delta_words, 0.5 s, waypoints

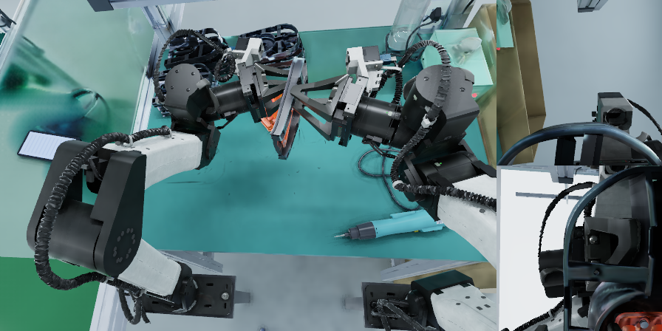R 21 418 284, -90 4 43, 6 100 4, 36. L 18 457 345, 98 -7 17, -6 -100 -6, 23. Camera 702, -13 91 39, 99 14 0

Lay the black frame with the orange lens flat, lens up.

R left 7 ccw 1 open 1 L left 4 away 1 tipnear 1 close 23
